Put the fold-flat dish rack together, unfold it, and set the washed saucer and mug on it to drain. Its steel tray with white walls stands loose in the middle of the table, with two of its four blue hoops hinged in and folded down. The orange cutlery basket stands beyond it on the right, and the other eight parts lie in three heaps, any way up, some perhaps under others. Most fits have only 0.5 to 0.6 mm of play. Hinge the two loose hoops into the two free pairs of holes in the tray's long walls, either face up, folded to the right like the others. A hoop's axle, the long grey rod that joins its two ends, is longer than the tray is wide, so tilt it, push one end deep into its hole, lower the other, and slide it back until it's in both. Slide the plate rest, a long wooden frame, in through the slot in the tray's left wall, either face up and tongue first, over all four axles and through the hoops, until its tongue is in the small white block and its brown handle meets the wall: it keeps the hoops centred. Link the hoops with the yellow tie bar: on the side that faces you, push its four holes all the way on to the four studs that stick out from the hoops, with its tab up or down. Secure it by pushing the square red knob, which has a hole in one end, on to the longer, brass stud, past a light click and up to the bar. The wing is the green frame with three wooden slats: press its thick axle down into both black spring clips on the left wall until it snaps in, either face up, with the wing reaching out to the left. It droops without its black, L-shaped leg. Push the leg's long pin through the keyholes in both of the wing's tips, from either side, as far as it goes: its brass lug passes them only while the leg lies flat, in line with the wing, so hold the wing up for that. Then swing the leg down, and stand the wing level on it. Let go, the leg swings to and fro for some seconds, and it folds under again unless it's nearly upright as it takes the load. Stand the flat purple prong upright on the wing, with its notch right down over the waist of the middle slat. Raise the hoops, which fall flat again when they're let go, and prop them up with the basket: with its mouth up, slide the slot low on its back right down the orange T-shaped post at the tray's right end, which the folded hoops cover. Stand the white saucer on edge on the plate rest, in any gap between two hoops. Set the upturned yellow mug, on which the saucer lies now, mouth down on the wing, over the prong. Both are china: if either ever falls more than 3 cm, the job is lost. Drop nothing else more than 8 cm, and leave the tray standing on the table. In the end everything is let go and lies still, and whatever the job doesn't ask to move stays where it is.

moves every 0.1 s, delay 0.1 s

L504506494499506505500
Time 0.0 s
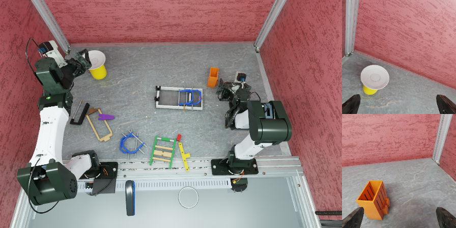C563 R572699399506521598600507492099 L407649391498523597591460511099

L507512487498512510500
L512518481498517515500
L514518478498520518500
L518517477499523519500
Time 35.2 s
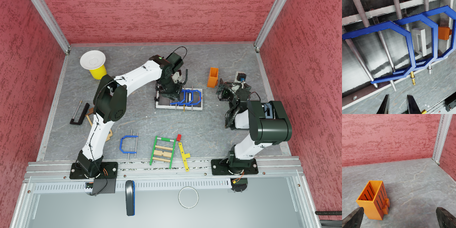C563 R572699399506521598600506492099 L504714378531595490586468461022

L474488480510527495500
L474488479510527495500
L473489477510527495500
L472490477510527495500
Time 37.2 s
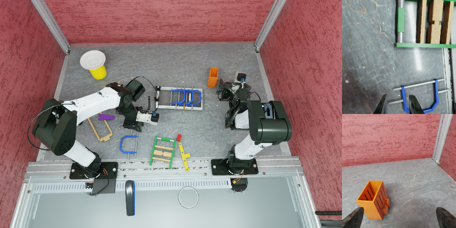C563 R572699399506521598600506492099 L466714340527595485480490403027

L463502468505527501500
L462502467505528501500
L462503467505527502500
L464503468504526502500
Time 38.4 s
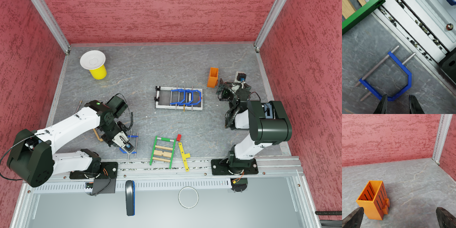C563 R572699399506521598600506492099 L447718323521597486428505430027

L487509488500504502500
L488508489500503502500
L490506491499502502500
L492504492
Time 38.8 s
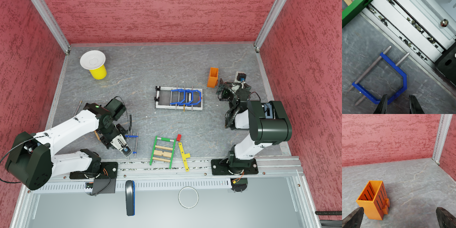C563 R572699399506521598600506492099 L446719322520597486425506434027

L492503493
L492503492498499503500
L492503491498499503500
L493502492498499503500
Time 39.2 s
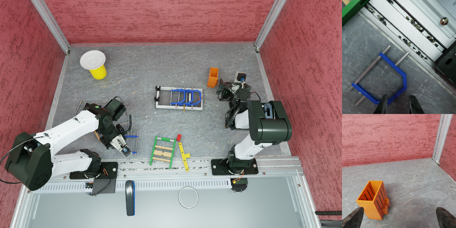C563 R572699399506521598600506492099 L445720321520597486425506434027

L494501494
L496500495
L497500496
L498500497
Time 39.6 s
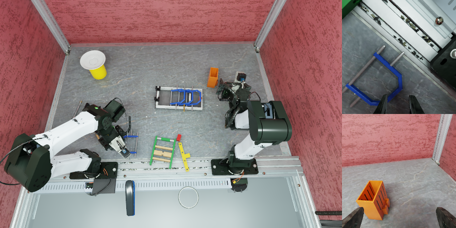C563 R572699399506521598600506492099 L444720320519597486425505434027

hold
hold
hold
hold
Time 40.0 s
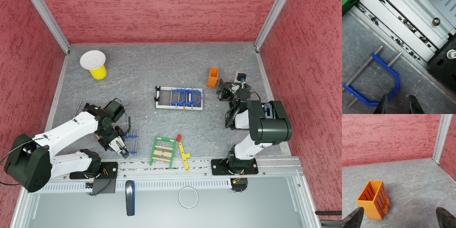C563 R572699399506521598600506492099 L444720320518597485425503434027

hold
L502506502501500499500
L503512503
L504515504502500498500
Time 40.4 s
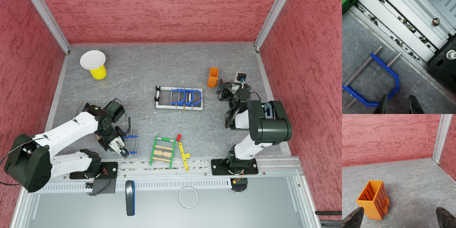C563 R572699399506521598600506492099 L444721319518597484425503433027

L506514507503500497500
L506511507503500497500
L506510506
L504510505501500498500
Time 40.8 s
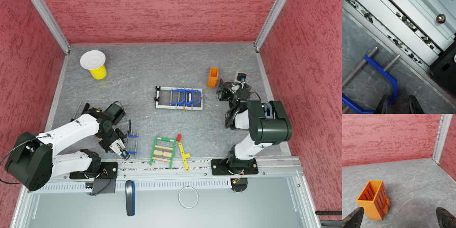C563 R572699399506521598600506492099 L444725319518597485426504433027

L504510503
L504509503500500499500
L504506504
L504503504
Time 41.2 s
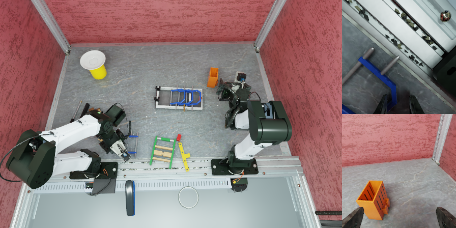C563 R572699399506521598600506492099 L443728319518597484426503433027

L504502504
L504502503
L503502503
L503501503
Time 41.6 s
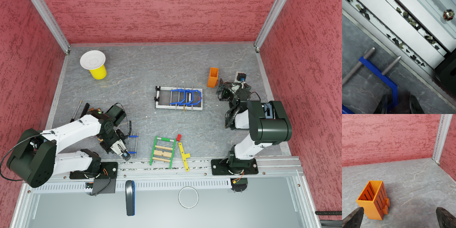C563 R572699399506521598600507492099 L444728319518597485426503433027

L503501502
L502500501
L502500501
hold
